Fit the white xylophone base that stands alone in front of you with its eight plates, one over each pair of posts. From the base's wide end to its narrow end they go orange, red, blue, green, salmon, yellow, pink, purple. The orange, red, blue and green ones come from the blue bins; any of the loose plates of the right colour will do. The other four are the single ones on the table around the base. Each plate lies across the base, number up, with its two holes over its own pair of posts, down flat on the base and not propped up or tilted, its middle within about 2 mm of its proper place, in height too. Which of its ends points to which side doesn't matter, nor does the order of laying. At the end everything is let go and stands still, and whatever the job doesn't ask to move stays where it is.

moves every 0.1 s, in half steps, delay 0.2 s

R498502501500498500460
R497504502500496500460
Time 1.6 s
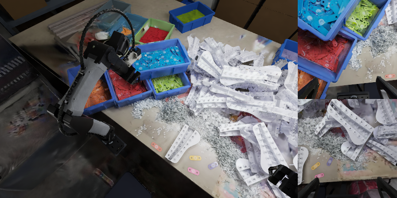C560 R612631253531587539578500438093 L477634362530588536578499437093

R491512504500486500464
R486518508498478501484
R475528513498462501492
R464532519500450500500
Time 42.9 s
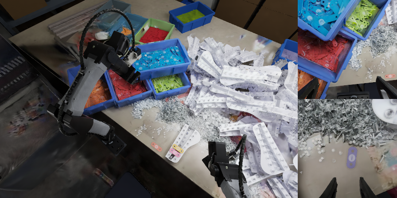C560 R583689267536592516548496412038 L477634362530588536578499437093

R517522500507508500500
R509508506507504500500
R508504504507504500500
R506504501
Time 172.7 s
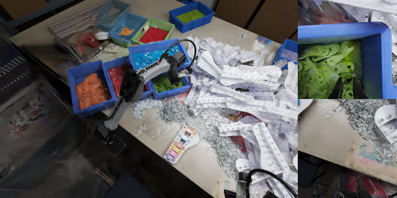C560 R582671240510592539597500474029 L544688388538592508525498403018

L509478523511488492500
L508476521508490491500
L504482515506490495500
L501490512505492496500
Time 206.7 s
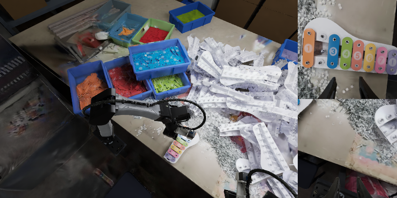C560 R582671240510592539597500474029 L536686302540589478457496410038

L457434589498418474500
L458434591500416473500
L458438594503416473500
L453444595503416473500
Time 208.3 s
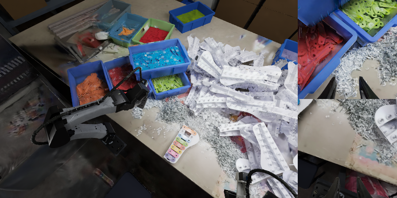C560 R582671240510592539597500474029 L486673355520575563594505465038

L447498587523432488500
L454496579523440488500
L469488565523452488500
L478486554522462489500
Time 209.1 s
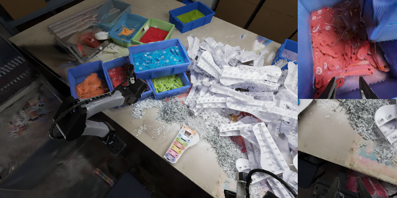C560 R582671240510592539597500474029 L469679371482568571598507518038

L508478521511494492500
L510480520511496492500
L510480520510496493500
L510480520510496493500
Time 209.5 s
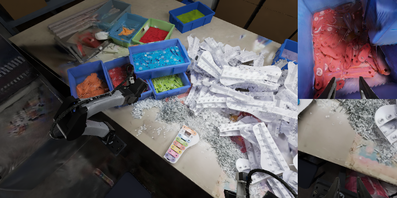C560 R582671240510592539597500474029 L469679372481566572598506521038

L509480518510496493500
L509480518510496493500
L509480518510496493500
L509480518510496493500
L509480518510496493500
L508482517508496494500
L508484514506498495500
L507484512506498495500
L507486510505500496500
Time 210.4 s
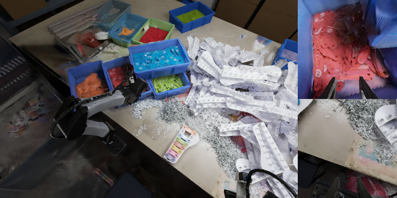C560 R582671240510592539597500474029 L469678373481565573597504522038

L506486508
L505488506
L505488506
L505488506
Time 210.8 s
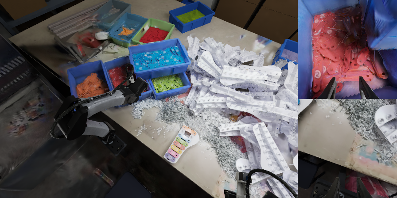C560 R582671240510592539597500474029 L469678374481565574597503523038

L505488506
L505488506
L505488506
L505488506
L504492505
L502496503
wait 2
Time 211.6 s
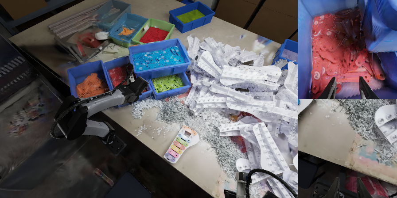C560 R582671240510592539597500474029 L470677375481564575597502523038

L500500500499508498495
L500500500499516498495
L499500498497532500492
L498506491494546499492
L502510489493556500492
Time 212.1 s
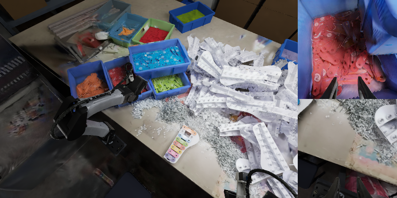C560 R582671240510592539597500474029 L469676376483563576598501521033

L512512489493564500492
L520512490493570500492
L523514488493572500494
L526512485493574500500
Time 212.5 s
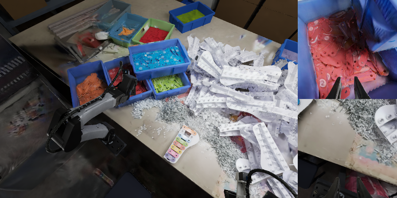C560 R582671240510592539597500474029 L465676376497565576600501503021

L530512483493576500500
L531512482494576499500
L532510479496578501500
L535510477496578501500
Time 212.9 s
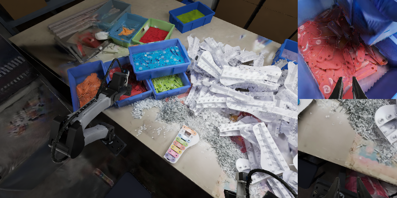C560 R582671240510592539597500474029 L464676377516568571597501477017

L535510477494578502500
L536504478496576501500
L535498479497576500500
L535498477497576500500
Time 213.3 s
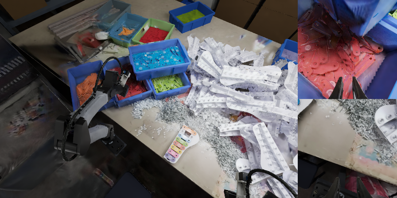C560 R582671240510592539597500474029 L463679376533572561587502451017

L534502475497574502500
L533504473497574502500
L531506472497572502500
L528510474497570502500
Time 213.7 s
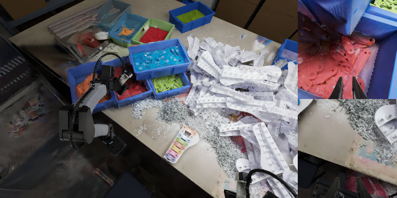C560 R582671240510592539597500474029 L464679376546575548569504427017

L528512474496568501500
L529516476494568502500
L529518479494566502500
L531522482494566502500
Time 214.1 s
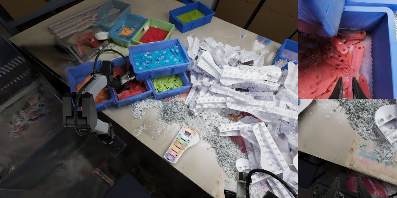C560 R582671240510592539597500474029 L466681377553579531544506410017

L534526482494564502500
L538532487494562502500
L539532489494558502500
L534526485493546500500
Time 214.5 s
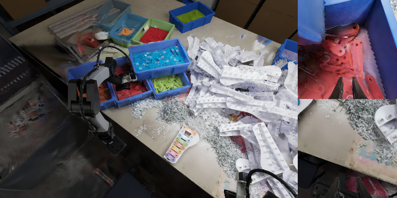C560 R582671240510592539597500474029 L467686379554583516518507402017

L528522484493538500500
L524518482493532500500
L524516482492528499500
L523516481492524499500
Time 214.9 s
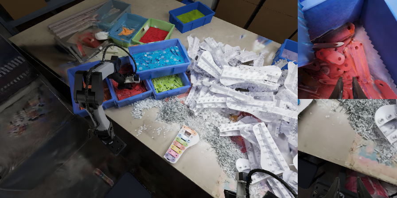C560 R582671240510592539597500474029 L470690382552585505496508400017

L522514479490520497500
L523514481490518497500
L523514481490518497500
L521512482489516496500
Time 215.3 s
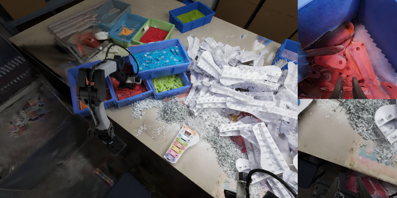C560 R582671240510592539597500474029 L471692383550587501487509401017

L518508477489512496500
L517506475488508494500
L517504472488508494500
L517502472487506492500
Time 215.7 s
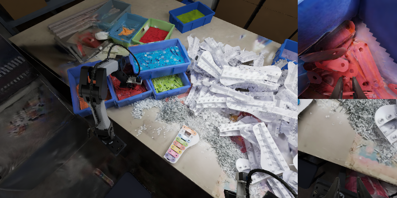C560 R582671240510592539597500474029 L472694385549587499482510402017

L517502472487506492500
L517502472487506492500
L517502472487506492500
L517502472487506492500
L517502472487504492500
L517504472487504492500
L517504472487504492500
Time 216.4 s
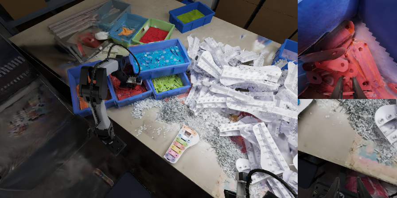C560 R582671240510592539597500474029 L472694385548588499481510402017

L517504472487504492500
L517504472487504492500
L517504472487504492500
L515502474488504494500
L515500479491504494500
L509498486494502495500
L507498490496502495500
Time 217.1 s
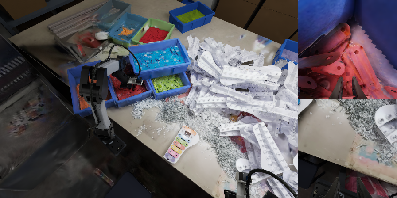C560 R582671240510592539597500474029 L473694383549587496480506402017

L505498494496502495500
L505500494
L505500494
L505498496
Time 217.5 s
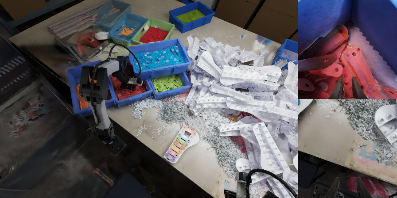C560 R582671240510592539597500474029 L473694382549587494479505402017

L505496496
L505496496
L505496496
L507496492
L509496488
L509500488
L506504488
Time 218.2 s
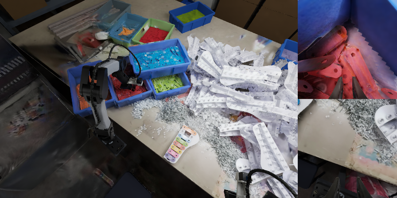C560 R582671240510592539597500474029 L474695381549587493479505402017

L504506489496498498500
L503506490
L504508492
L504510492496498498500
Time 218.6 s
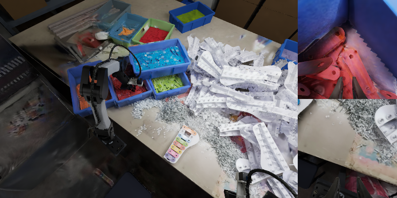C560 R582671240510592539597500474029 L474695381549587492478504402017

L504512492493498498500
L504512492493498498500
L504514492493498498500
L502510493
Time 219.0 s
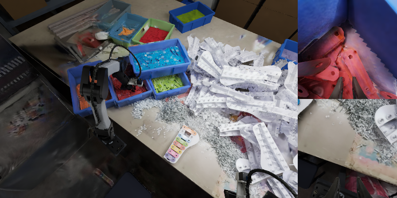C560 R582671240510592539597500474029 L474696380549586492478503402017

L502510493
L502512493494498499500
L501514492494498499500
L501516492492498499500
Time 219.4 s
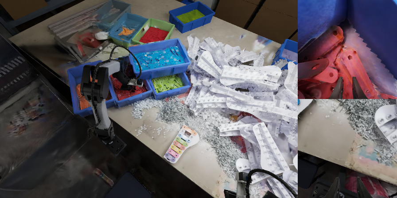C560 R582671240510592539597500474029 L474697380550586491478502402017

L500500500500500500500
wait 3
L496502498
L493506498
L494508499
L496510498
L498512497
L498512497
L498514497
L496516495
L498518494498500501495
L497518492497500500495
L497518492497500500495
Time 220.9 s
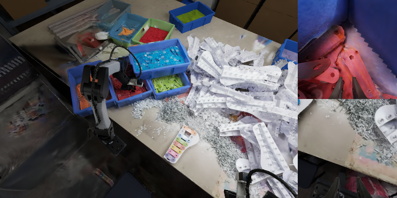C560 R582671240510592539597500474029 L474697381550586491478503402016

L497516492497500500495
L497516492497500500495
L497514492496500501495
L497514492496500501495
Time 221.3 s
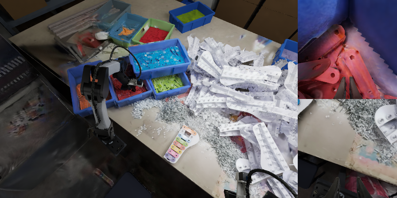C560 R582671240510592539597500474029 L474697381550586492478503403007

L497514492496500501495
L497514492496500501508
L497514492
L497516492
L497516492
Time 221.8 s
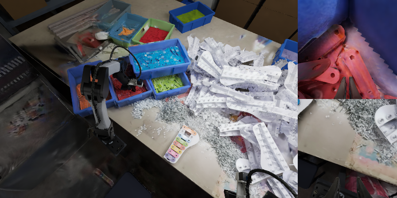C560 R582671240510592539597500474029 L474697381550586492478503403007

L497516492
L500500500500500500500
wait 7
L500498500
L500494500
L496486495
L494476492
L484464482500494500500
L474452472500490500500
L467432459500486500500
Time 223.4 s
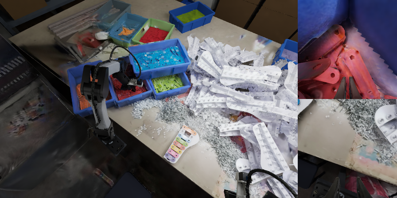C560 R582671240510592539597500474029 L474697380550586491478502402007

L464418452500484500500
L464410442498482501500
L468410434497480502500
L481412417494486502500
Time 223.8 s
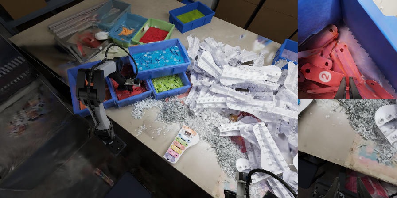C560 R582671240510592539597500474029 L470690376551586494483503401007

L490412403493492500500
L507432392493510500500
L522450389491524502500
L531474395494540502500
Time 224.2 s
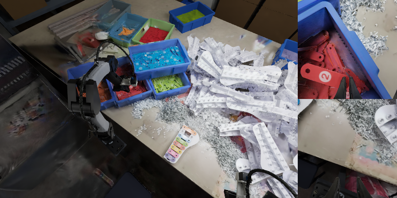C560 R582671240510592539597500474029 L467677366551586496488503401007

L536486401497552502500
L532494409500556500500
L530496413504560499500
L528498414506564498500
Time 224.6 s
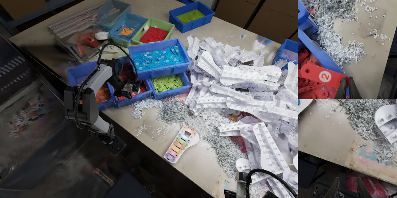C560 R582671240510592539597500474029 L473674351549585482468498405007

L530500413509566498500
L532506409508568497500
L533510403508566497500
L537524395508562497500
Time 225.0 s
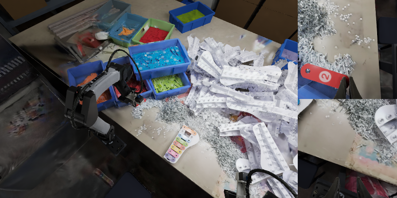C560 R582671240510592539597500474029 L480676338541585466438499421007

L543536393509556496500
L550544396510552493500
L556548401510546493500
L562546409508540491500
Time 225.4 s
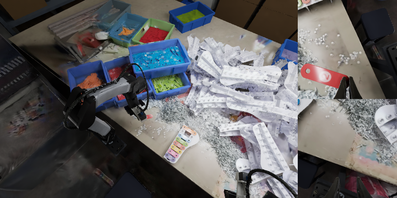C560 R582671240510592539597500474029 L488683316523584452411498454007

L564546412507536490500
L561548425504528492500
L557548433503524490500
L548550454501514492500
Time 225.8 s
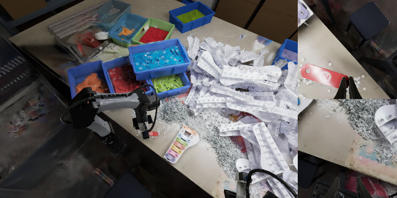C560 R582671240510592539597500474029 L494690302511585449403500478007

L537554470500508490500
L528544487500500490500
L521534495500498490500
L522516499500496490500
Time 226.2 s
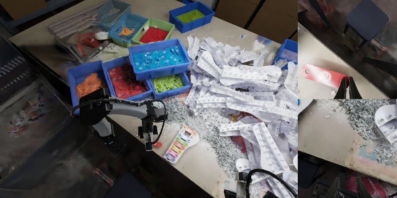C560 R582671240510592539597500474029 L499700293505586449401500490007

L519508498498496491500
L513500498498498494500
L508496497
L505496496498498497514
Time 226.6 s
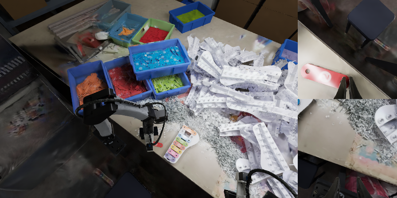C560 R582671240510592539597500474029 L501704294507586450401502489007

L505496496499498496509
L505494496
L505494496
L503494498
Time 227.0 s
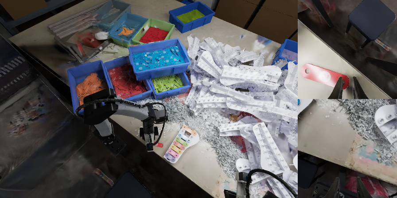C560 R582671240510592539597500474029 L501704294508586449401503489017

L502494496
L503494498
L503480498
L503466498
L505462496499486498522
L510458497500474497522
L516460498502460496512
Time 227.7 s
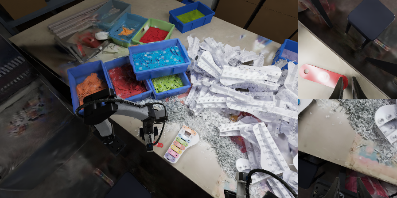C560 R582671240510592539597500474029 L500704293507586449401502489021

L516468498503452498500
L514480499503446500500
L517484502506442501500
L522484506507440500500
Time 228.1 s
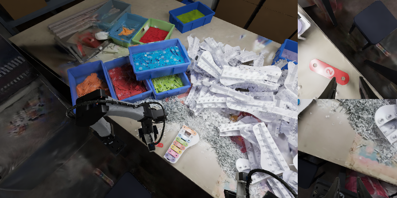C560 R582671240510592539597500474029 L501700293515586452404502473038

L526484508507438500500
L528484511506438498500
L527484513506436498500
L527482513508436497500
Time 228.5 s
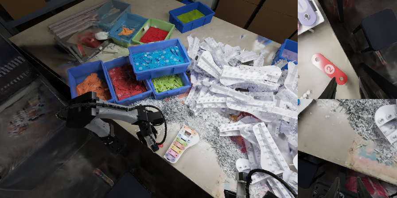C560 R582671240510592539597500474029 L502699292524588459415498447038

L528480514508436497500
L529480516506436495500
L528482517506434495500
L528480517506434495500
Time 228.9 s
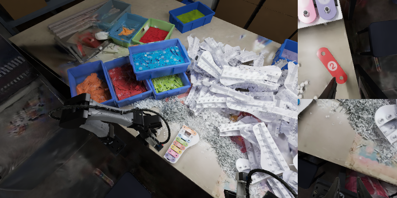C560 R582671240510592539597500474029 L503699292529590468430497429038

L529478516505434494500
L530478517505434494500
L530476517504434492500
L530474517506434491500
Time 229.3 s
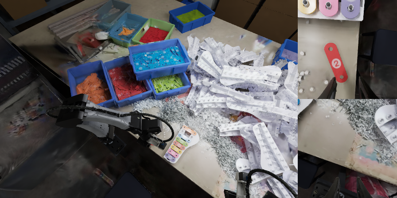C560 R582671240510592539597500474029 L504699292532592479452497412038

L533472518504436489500
L533478518505448486500
L535484517504460485500
L534482515502472483500
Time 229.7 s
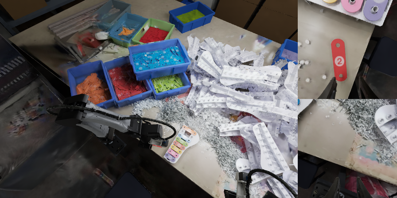C560 R582671240510592539597500474029 L504700293532594490476498403038

L531482512504482485500
L527482510504488485500
L524484509503490488500
L523482508503492488500
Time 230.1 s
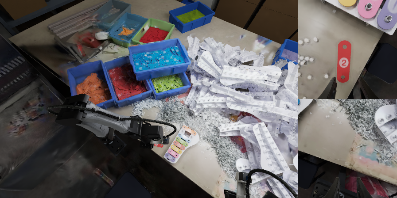C560 R582671240510592539597500474029 L505700293534594494487498401038

L523482508503494488500
L523482508504494485500
L523482508505494486500
L523482508505494486500
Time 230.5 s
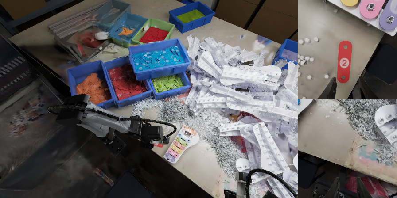C560 R582671240510592539597500474029 L505700294534594494488498401038

L520482507503494488500
L522482506503494488500
L522482506503494488500
L522482509503494488500
L523482508503496488500
L522482506503496488500
L522482506503496488500
L522482506505496486500
L522482506503496488500
L523482508503496488500
L523482508503496488500
L523480508505496486500
L522480506504496485500
L523480508504496485500
L523480508504496485500
L523480508504496485500
L524484509504500485500
L528488511504504482500
L531498515505510479500
L532508516506514478500
L531506515506512481500
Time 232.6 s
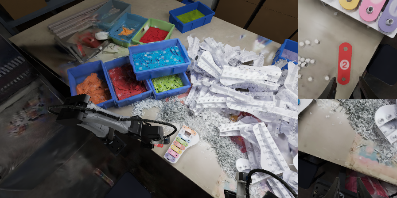C560 R582671240510592539597500474029 L506700294536593494487499401038

L533504508506508481500
L534500505503506480500
L531502505501502482500
L525498507502502483500
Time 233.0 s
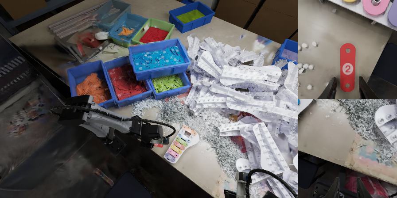C560 R582671240510592539597500474029 L507704295537593493481501402038

L516500508503500488500
L504504509504498492500
L498504511504498495500
L494502512504498495500
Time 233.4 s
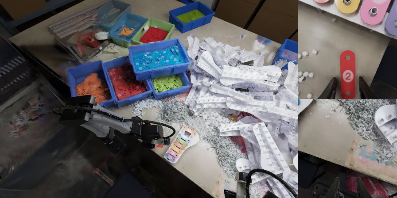C560 R582671240510592539597500474029 L509704295542590492479501402038

L490504513
L488504511506498498495
L488504511504498499495
L490504513506496501492
